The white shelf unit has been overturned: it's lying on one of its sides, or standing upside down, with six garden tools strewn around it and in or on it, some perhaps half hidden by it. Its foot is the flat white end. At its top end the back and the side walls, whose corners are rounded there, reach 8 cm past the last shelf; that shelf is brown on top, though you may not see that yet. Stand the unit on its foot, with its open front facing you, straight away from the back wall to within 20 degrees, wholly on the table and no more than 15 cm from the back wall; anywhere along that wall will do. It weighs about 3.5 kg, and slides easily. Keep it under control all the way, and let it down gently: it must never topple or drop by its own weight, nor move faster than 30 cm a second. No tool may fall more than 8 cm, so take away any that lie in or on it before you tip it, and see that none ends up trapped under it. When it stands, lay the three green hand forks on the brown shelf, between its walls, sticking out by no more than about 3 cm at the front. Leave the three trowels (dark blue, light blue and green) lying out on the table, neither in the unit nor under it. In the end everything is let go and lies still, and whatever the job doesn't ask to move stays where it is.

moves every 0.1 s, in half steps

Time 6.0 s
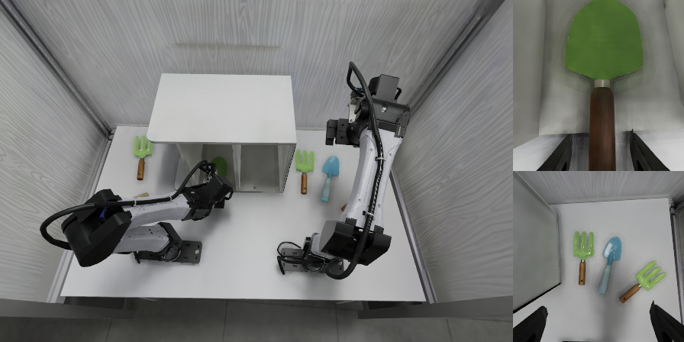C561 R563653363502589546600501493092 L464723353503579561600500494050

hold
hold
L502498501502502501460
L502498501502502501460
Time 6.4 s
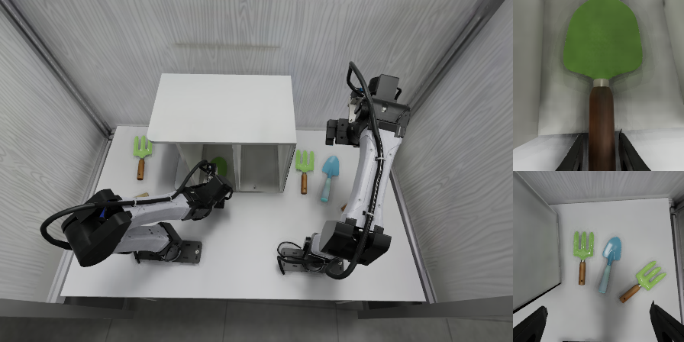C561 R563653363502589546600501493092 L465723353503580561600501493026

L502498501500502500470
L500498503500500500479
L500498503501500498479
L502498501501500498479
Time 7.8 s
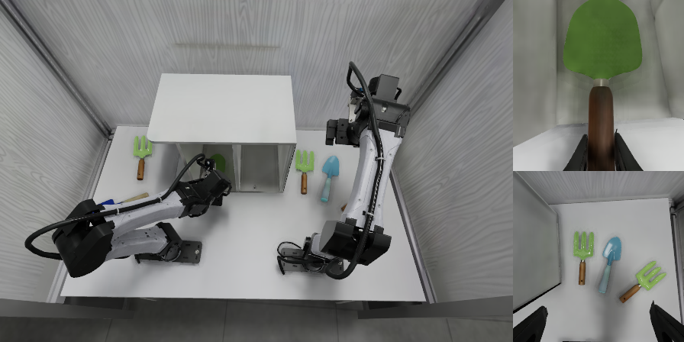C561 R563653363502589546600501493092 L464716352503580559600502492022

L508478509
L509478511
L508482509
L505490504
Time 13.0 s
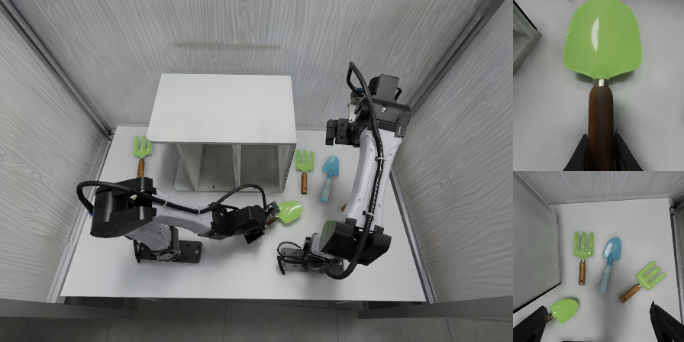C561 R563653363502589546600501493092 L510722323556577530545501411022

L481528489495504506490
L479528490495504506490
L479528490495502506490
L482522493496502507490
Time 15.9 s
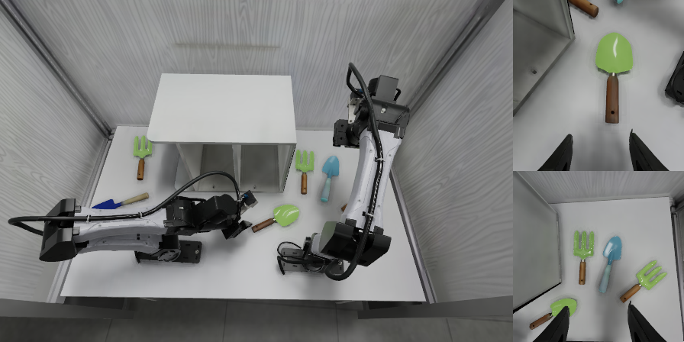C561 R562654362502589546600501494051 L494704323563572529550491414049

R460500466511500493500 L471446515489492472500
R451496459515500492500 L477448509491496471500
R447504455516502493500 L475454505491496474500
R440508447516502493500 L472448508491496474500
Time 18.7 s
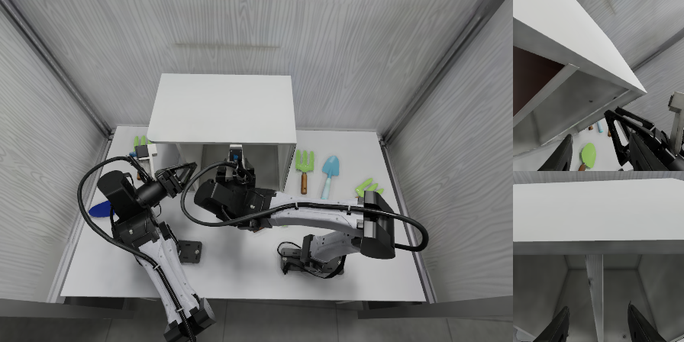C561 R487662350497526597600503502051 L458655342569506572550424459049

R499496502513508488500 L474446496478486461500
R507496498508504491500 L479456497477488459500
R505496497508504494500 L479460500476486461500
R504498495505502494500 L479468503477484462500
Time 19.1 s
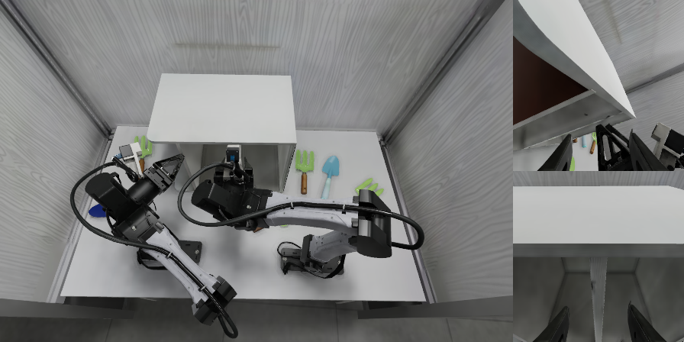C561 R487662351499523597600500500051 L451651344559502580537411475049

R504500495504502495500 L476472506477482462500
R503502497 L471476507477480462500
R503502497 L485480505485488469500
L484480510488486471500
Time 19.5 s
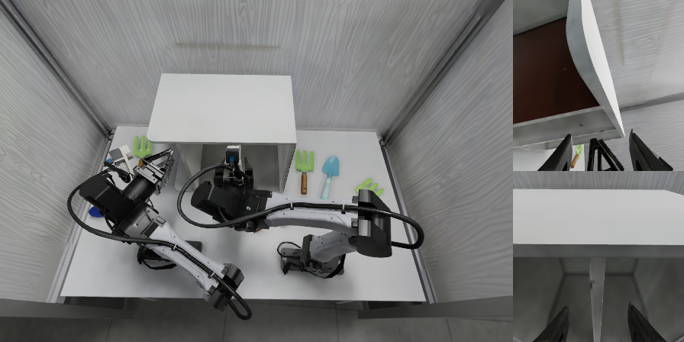C561 R487661350500522598600499500051 L446649346550501587527405486049

L493482505491492479500
L488500508483486462500
L480506512480484459500
L477504512481482463500
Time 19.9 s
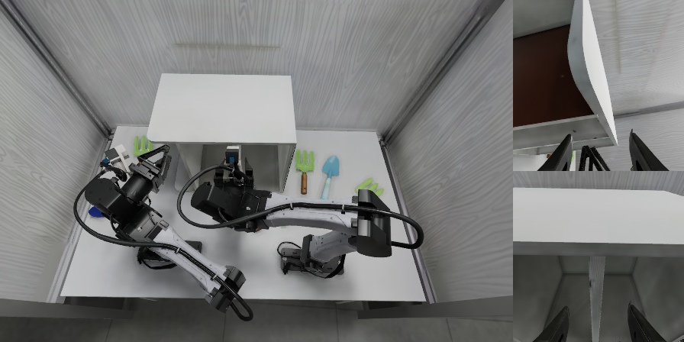C561 R487661350501522598600498500051 L444647347545500589517402491049

L478500510486484473500
L478500510490484478500
L478502510491484479500
L478502510493484481500
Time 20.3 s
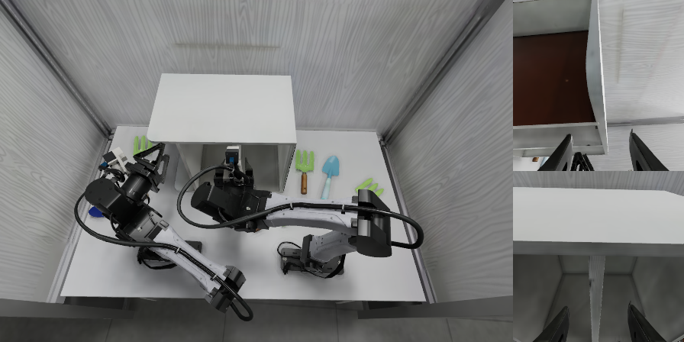C561 R487662350501522598600498500051 L441648348540500592506400497049

L477502512491484482500
L482500509495486488500
L488498505496490492500
L493498505498494493500
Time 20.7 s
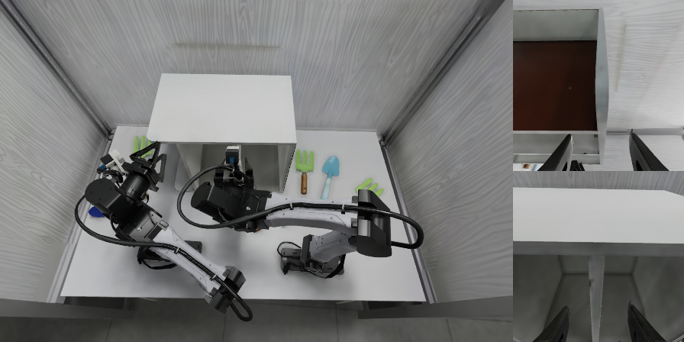C561 R487662350501522598600498500051 L439648349535500594501400500049

L496498502
L499498502
L499498502
hold
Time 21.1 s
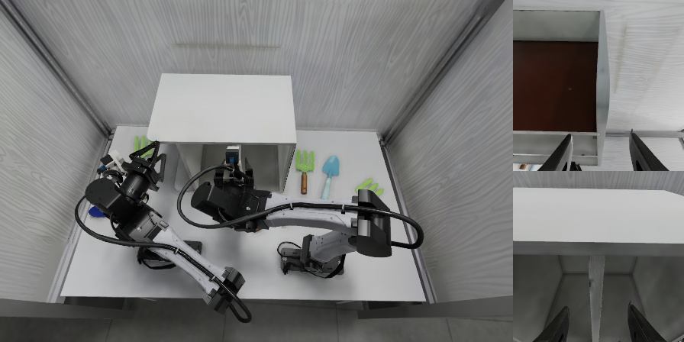C561 R487662350501522598600499500051 L439648350534500594499400501049

hold
hold
hold
hold
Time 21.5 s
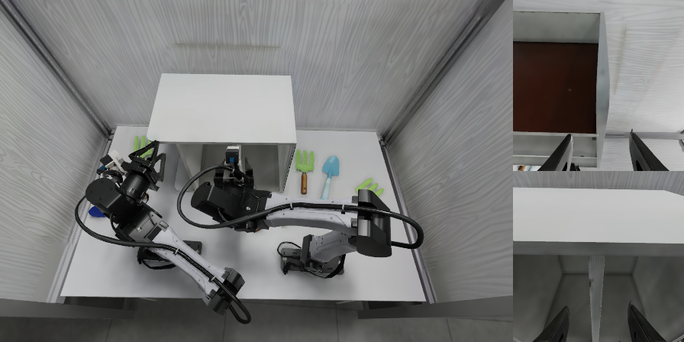C561 R487662350501522598600498500051 L438648350533500594498400501049

R498500514506500500500 L501498517
R499500528510500501500 L501498535
R508500541512500492500 L492502556
R516500545510502482500 L473510575494486495500
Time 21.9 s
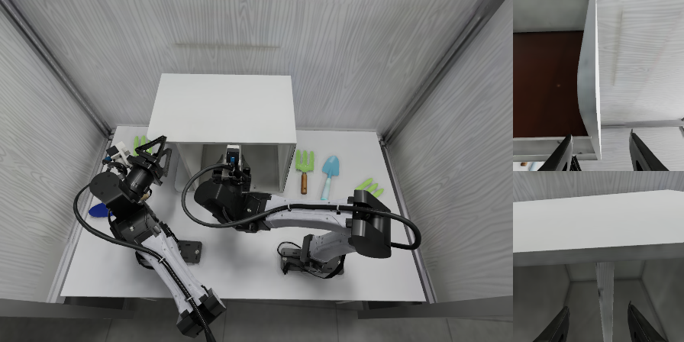C561 R485662354499515599600507500051 L443646354541498591502400497049

R518496547512500479500 L468514581492482494500
R515496544511500481500 L468514575493480496500
R513502534507498477500 L471514556493482496500
R506504534505498478500 L477512543494486498500
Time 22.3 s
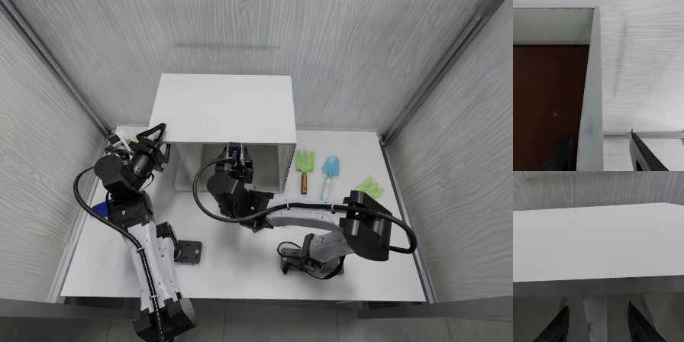C561 R487661360501509600600505499051 L441646363537499593500400499049

R503504534507498485500 L483510533496490499500
R504506535507498485500 L488510529496494499500
R503508531506498484500 L491510523496496499500
R502504523503498487500 L493510518
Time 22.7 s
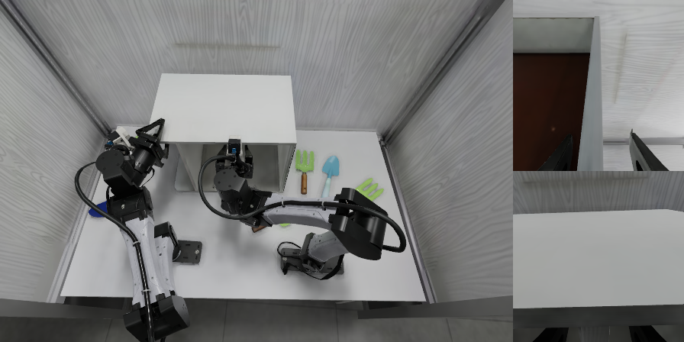C561 R487661364501504600600502499051 L439646367534499594500400499049

R503502521502498488500 L495510512
R505500522504498493500 L495510509
R505500525507498495500 L496510507
R502502525505498494500 L496510507
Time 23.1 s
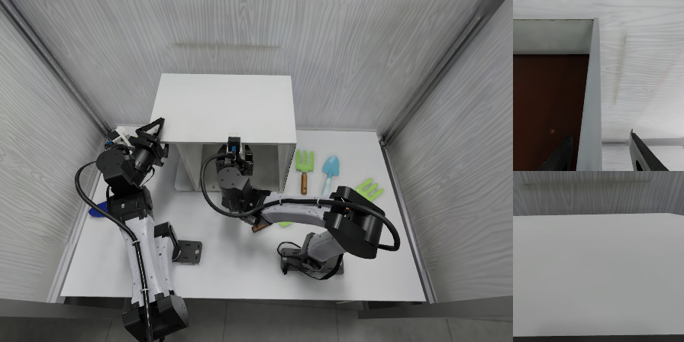C561 R487661366501502600600502499051 L439646367534499594500400499049

R502504520502498491500 L496510507
R503500515501498493500 L498508506
R504496511 L497506503
R505496510
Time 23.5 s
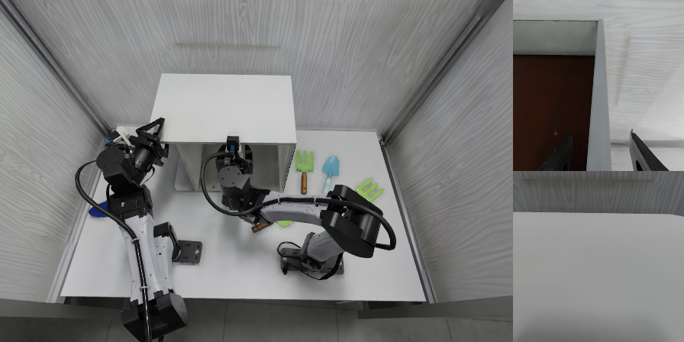C561 R487662367501502600600499499051 L439647368534500594499400500049

R504496508
R505496510
R503498505
R502498504
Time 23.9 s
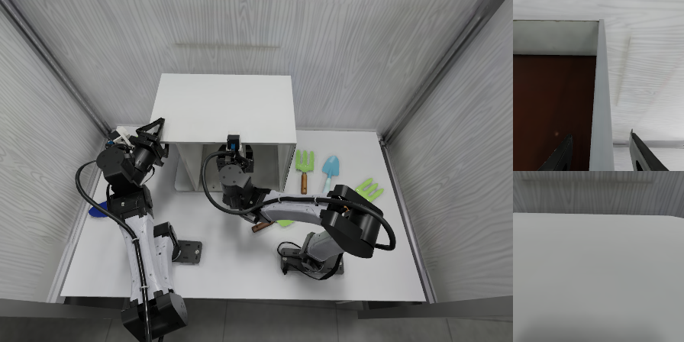C561 R487661368501501600600498499051 L439648368534500594499400501049

hold
R502500501502500501460 L502500501500500500460
R500500500502500501460 L503500500500500500460
R500502500500500500470 L500500500500500500470
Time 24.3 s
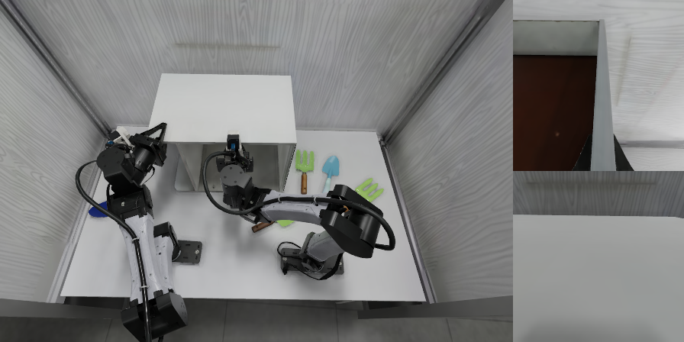C561 R486661368499501600600500501013 L439648368534500594500400501012

R506502500498504499486 L500498500500500500488
R506502500500504497487 L500498500498500499488
R506502500500504497487 L500498500500500500488
R506502500
R506502500
R506502500
R506502500
R506502500
R506502500
R506502500
R506502500
R504502501
R504502501
R504502501
R504502501
R503502500
R508498499 L506490500
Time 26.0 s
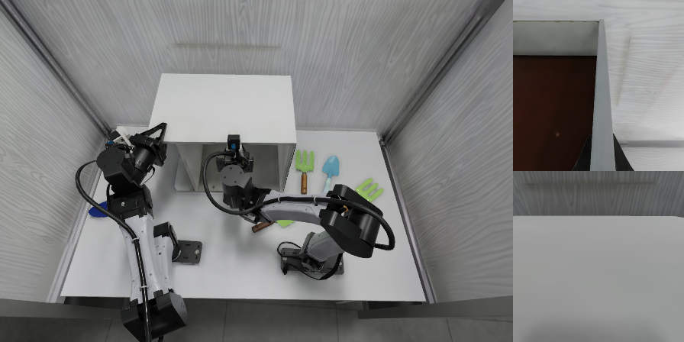C561 R486661368499500600600500501013 L439648368534500594500400500012

R511494499499502502490 L508484499500500503490
R513490500 L511476499500500506490
R511486499500502506490 L511470499502500507490
R510482501501500508490 L510466501504500508490
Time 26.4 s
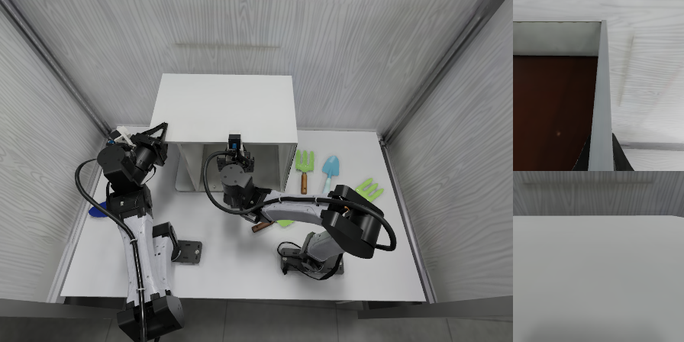C561 R487661368500501600600501500013 L440648368533504594501400504012

R508482499501500508490 L508462499506500508490
R508478499501500508490 L508456499508502509490
R504476498501500511490 L507450498508502509490
R504476498501500511490 L505450497511502509490
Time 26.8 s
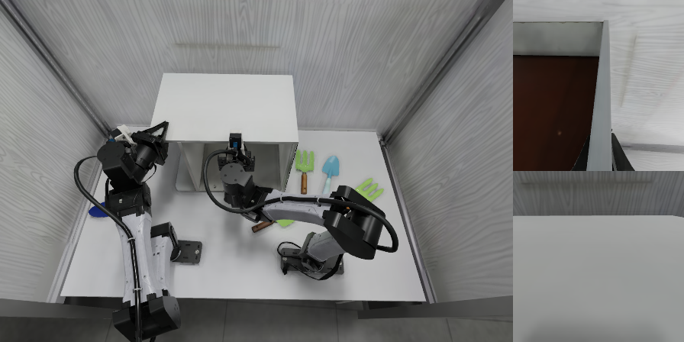C561 R488660369500502600600501500013 L440647369533506594502400506013

R504478498504500511490 L507452495511502509490
R505478497504500511490 L505454494513502509490
R504480495502500510490 L505452494513502509490
R504482495502500510490 L505454494513502509490
R504480495502500510490 L505454494513502509490
R504482495502500510490 L505456494512500508490
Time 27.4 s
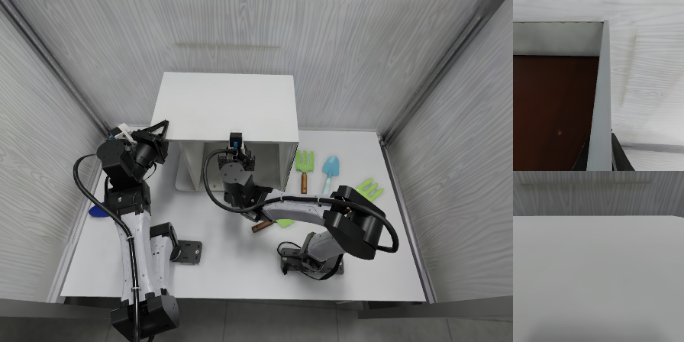C561 R488660369500502600600502500013 L440647369534507594503400506013

R503482497502500510490 L504458493512500508490
R503484497502500507490 L502462491513500506490
R501486498502498507490 L499466492512500505490
R501486498502498507490 L502470491512500505490
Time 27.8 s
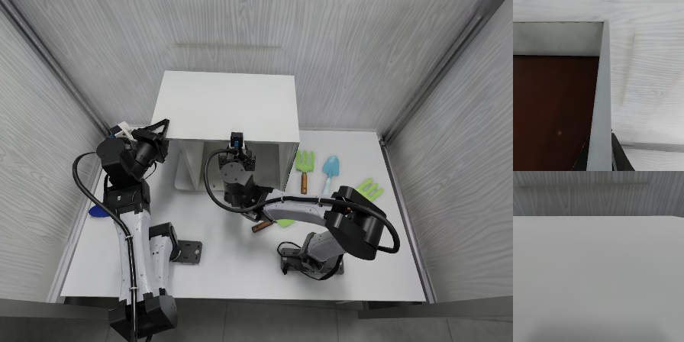C561 R488660369501501600600502499013 L441646369534507594504400506013

R501486498502498507490 L502470491510500503490
R500486497502498507490 L502470491510500503490
R500486497500498506490 L502470491512500505490
R500486497500498506490 L502470491512500505490
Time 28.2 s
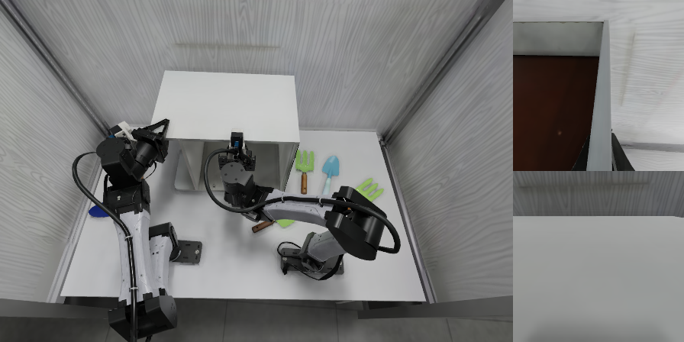C561 R488659369501502600600503499013 L441646369534507594504400506013

R500486497502498507490 L501472493510500503490
R501486498502500507490 L501472493510500503490
R501488498503500505490 L501472493512500505490
R501488498502500507490 L501474493510500503490
R501488498 L501476493510500503490
R501488498 L501478496509500502490
R501488498 L501478496509500502490
R501488498 L501478496509500502490
R501488498 L500478494510500503490
R501490498 L501478496507500504490
R500488500 L501478496507500504490
R503488500 L501478496509500502490
R500490500 L500478494509500502490
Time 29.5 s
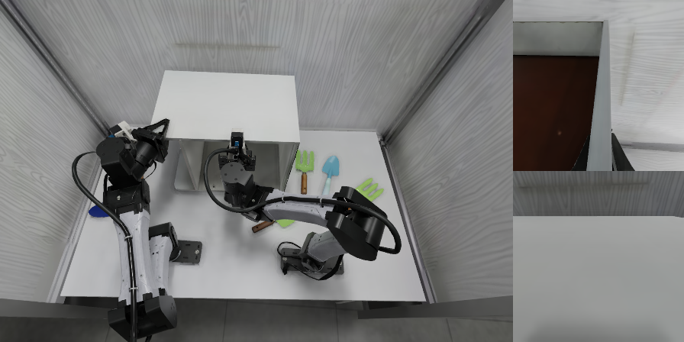C561 R488659369501502600600503499013 L441645369534507594504400506013

R500490500 L500480494509500502490
R500490500 L500480494509500502490
R500490500 L500480494509500502490
R500490500 L500480494509500502490
R500490500 L500480494509500502490
R500490500 L500480494509500502490
R497488500502498507490 L498472496509500505490
R494484500502500510490 L498466496509500508490
R489480501502500513490 L493456496509500511490
R480478502501498514490 L488452495508498512490
R469476503501496517490 L478448495508498515490
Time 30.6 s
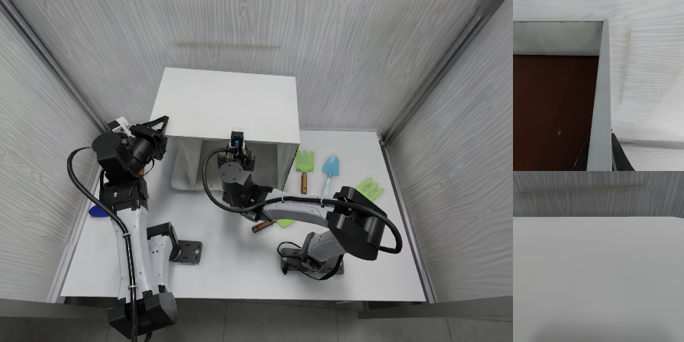C561 R488657368502502600600506498013 L441642370536509593507401507013

R459476505503496518490 L471444497510498516490
R448476508502496523490 L464436496512498520490
R441476510502496525490 L460430498513496524490
R437476509503494531490 L461422496515496529490
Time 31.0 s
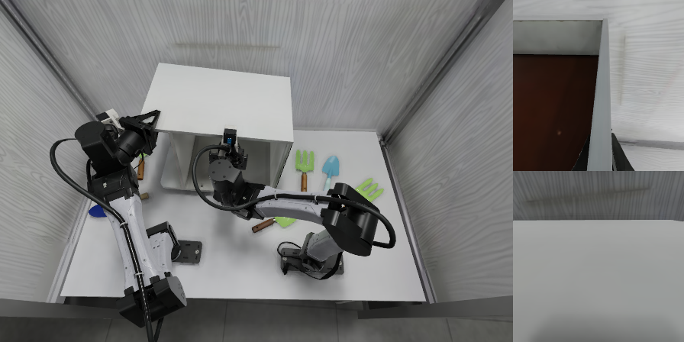C561 R482654368503501600599511497013 L436637370537513592512401510012

R436476511503494534490 L464416496517498533490
R433478511502494538490 L467414496519498537490
R432480513500494540490 L468414494520498538490
R430484511502494541490 L471414494519498540490
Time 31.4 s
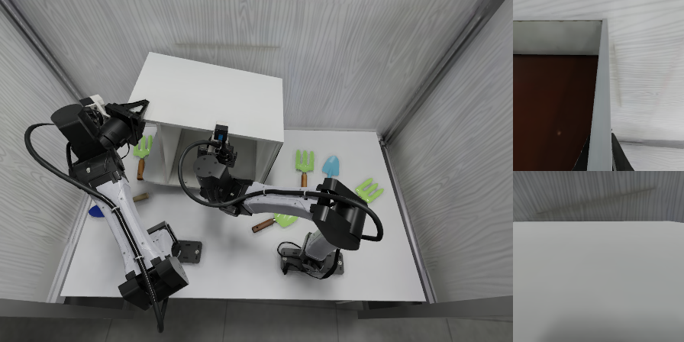C561 R475651368504501600598521495013 L431629371536518592522403510012

R430486511502492544490 L474416491519498542490
R430492511504492545490 L478418489521498544490
R430496511504492545490 L479424490521498544490
R434500512501492545490 L485430490521498544490
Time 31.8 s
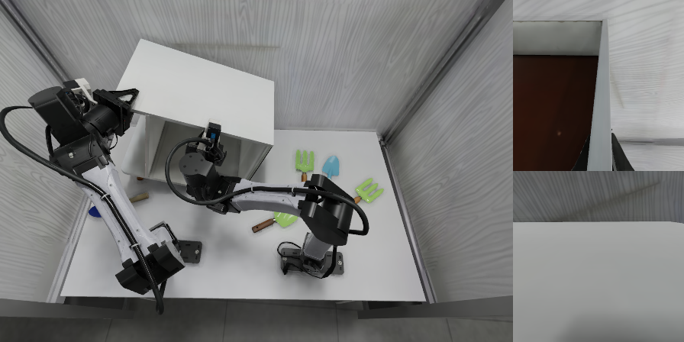C561 R468648368506501600594533494013 L428620372535521591534407508012

R436504514501490545490 L491434489518498544490
R440506512502488547490 L499440489518498544490
R443512515503488549490 L505442488518498547490
R450516515503488549490 L515450489518498547490
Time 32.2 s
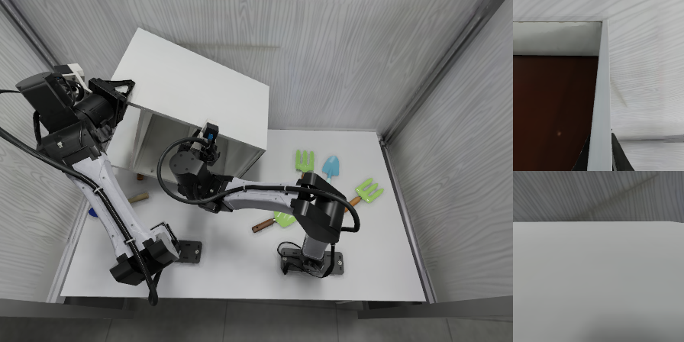C561 R465647368508500600589545493013 L428614372533524591546412506012

R453520515503486549490 L520456488517496548490
R461526514503484549490 L530464489515496547490
R466530516503484549490 L536470486515494547490
R476534516502480547490 L544478485512492547490
